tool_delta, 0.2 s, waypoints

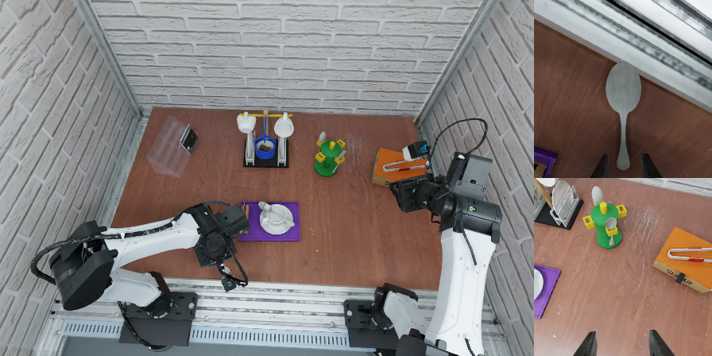R 321 638 386, -18 70 69, 97 1 25, 40. L -147 876 283, -1 100 2, -90 0 -44, 24. Camera 932, -1 84 54, 100 1 0

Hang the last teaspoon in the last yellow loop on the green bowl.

R500500500500500500501 L500500500500500500501
